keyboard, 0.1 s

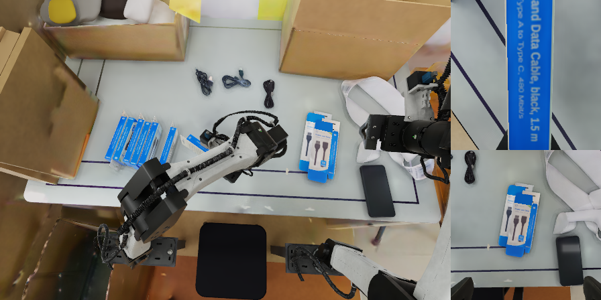R 346 502 215, 3 89 46, 100 0 -7, 94. L 0 726 204, -33 93 13, 59 9 81, 22. Camera 817, 0 94 33, 100 0 0

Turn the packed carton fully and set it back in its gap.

L> x3
